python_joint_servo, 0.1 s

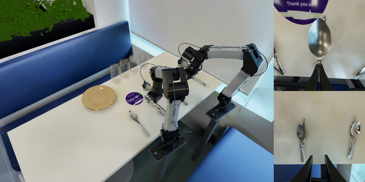R joints 15 80 59 -55 2 8, 274 -162 124, 25 3 -97, 12 -99 0, 31. L joints -24 99 64 -56 0 -33, 266 112 60, -1 1 -100, 16 -99 -2, 6. Camera -283 630 901, 59 -40 -71, -56 -83 0
right.servo_j([0.266, 1.391, 1.022, -0.953, 0.039, 0.140])
right.gripper.move(0.031)
left.servo_j([-0.416, 1.720, 1.114, -0.981, -0.007, -0.584])
left.gripper.move(0.006)

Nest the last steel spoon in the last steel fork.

right.gripper.move(0.030)
left.servo_j([-0.455, 1.732, 1.097, -0.968, -0.017, -0.590])
left.gripper.move(0.000)
